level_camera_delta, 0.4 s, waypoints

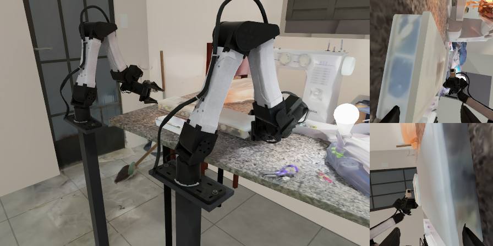R 241 330 872, -24 27 93, 6 96 -26, 61. L -124 327 1234, 93 28 -24, 27 -96 -5, 60. Camera 391, 0 35 94, 100 0 0

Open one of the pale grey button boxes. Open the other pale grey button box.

R498486502500500501499 L502485498499500500499
